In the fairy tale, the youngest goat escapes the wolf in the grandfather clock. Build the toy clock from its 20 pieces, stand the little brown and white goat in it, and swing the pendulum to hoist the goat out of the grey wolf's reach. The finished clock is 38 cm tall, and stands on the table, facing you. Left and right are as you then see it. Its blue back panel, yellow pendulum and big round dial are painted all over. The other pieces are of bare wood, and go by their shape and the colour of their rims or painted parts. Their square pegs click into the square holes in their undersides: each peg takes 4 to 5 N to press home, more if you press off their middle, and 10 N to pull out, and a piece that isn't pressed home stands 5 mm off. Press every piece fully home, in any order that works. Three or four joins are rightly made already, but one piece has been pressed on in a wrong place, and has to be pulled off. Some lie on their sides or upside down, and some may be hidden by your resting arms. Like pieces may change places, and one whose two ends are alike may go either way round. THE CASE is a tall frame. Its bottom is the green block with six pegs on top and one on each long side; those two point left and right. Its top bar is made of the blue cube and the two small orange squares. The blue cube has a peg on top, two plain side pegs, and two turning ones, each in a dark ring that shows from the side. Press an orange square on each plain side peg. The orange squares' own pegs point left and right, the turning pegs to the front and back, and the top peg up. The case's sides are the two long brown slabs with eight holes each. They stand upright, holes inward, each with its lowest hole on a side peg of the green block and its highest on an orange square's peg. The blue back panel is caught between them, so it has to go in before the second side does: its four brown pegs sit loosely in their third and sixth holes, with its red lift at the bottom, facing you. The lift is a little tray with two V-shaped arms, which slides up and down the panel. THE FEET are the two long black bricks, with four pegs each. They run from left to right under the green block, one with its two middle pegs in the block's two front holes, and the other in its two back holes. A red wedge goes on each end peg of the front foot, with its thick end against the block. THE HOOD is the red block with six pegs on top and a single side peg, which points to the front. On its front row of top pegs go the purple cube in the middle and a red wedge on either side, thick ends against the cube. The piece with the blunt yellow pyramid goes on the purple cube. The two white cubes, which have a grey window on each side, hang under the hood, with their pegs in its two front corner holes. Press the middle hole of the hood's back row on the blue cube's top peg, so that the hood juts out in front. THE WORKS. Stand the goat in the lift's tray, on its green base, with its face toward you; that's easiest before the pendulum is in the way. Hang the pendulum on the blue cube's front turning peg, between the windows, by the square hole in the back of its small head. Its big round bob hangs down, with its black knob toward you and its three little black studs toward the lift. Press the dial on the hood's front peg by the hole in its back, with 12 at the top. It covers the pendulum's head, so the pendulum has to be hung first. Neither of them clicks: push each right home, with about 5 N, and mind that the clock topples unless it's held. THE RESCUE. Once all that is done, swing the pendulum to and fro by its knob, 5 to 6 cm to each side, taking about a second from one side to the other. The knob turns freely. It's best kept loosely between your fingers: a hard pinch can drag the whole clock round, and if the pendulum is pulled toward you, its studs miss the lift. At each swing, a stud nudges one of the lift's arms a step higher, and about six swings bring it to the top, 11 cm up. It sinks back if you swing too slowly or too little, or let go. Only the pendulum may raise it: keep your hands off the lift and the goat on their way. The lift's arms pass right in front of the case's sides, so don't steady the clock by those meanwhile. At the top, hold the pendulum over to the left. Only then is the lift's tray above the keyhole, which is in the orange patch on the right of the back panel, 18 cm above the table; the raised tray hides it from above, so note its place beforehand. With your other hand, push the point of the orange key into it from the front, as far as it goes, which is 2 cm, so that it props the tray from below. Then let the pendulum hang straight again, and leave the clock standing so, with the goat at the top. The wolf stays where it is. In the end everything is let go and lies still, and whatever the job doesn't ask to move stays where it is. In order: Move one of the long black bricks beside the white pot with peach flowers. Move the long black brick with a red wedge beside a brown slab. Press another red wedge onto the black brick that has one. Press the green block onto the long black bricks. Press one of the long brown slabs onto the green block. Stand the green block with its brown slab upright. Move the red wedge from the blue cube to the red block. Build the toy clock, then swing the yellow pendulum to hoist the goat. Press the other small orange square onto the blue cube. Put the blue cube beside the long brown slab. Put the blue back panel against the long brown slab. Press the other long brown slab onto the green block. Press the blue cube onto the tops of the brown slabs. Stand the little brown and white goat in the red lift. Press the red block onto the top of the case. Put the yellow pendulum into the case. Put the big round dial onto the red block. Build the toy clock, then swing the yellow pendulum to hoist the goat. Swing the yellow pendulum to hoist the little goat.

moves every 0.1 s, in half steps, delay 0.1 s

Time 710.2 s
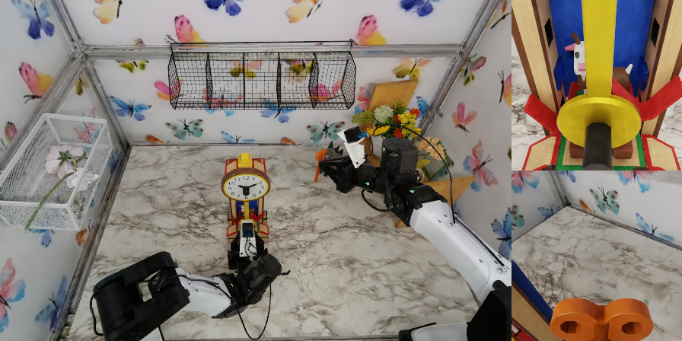C550 R541646380429531563570522568007 L492692355494524597600500506040

L508498525
L507498523
L506500516500504497477
L505500512500504497477
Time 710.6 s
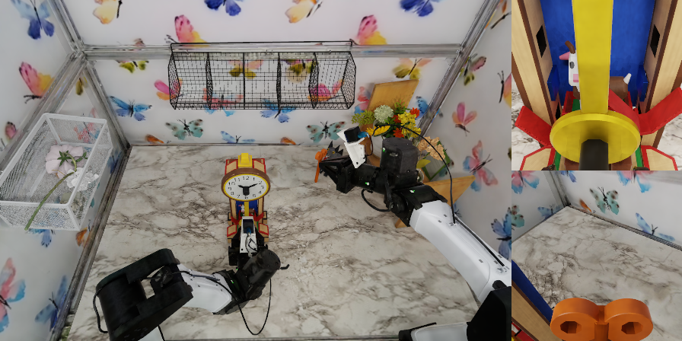C550 R541646380429531563570522568007 L493692358494524597600500506035

L507500507500504497487
L504500507
L504500507
L504500507
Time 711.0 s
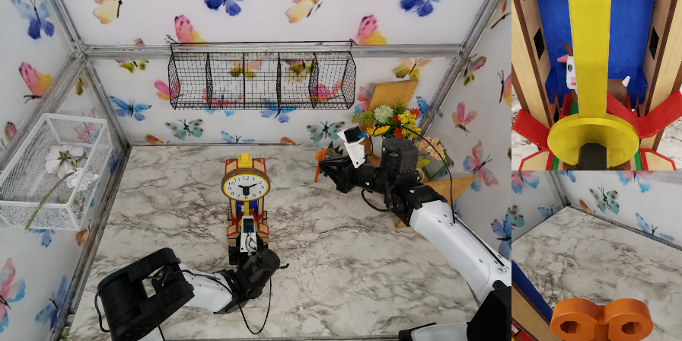C550 R541646380429531563570522568007 L493692358494524597600500506017

L504502507
L504502507
L501500504
L499496501
L499496501
L499496501
L499496501
L499496501
L499496501
L499496501
L497498503
L497502503
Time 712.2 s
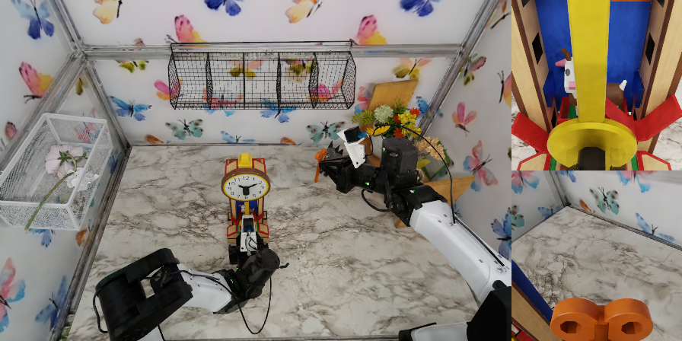C550 R541646380429531563570522568007 L493691358495524597600499505017

L496504501
L497504500
L497504500
L496504498
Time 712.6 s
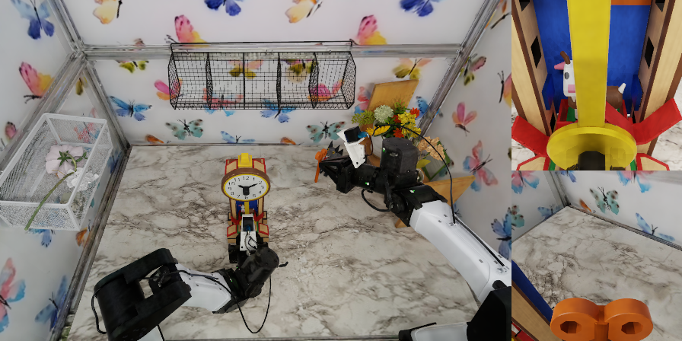C550 R541646380429531563570522568007 L493691359496524597600498504017

L496504498
L480504499499496501500
L463504498499494501500
L448502498499492501500
L444500497500490500500
L446496497499490499500
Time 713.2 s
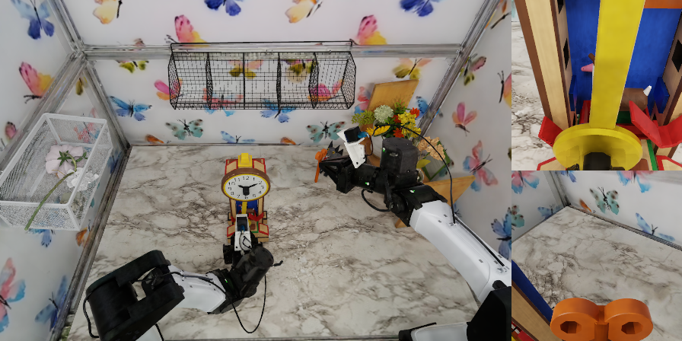C550 R541646380429531563570522568007 L488691358493524597600498507017

L449496497500490497500
L463498498500494500500
L476506497
L490510498
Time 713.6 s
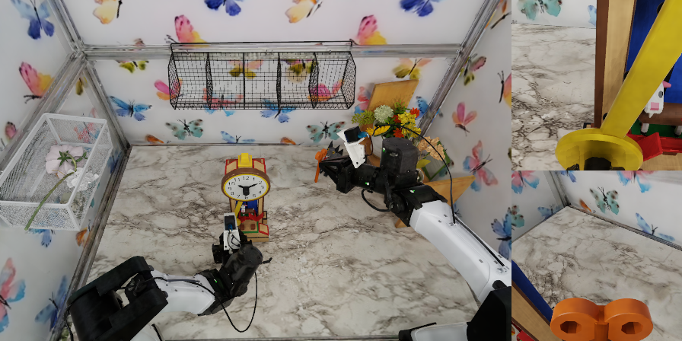C550 R541646380429531563570522568007 L482689358489523597599497512017

L493508498
L494506500
L494506500
L494506500
L494506500
L494506500
L496506498
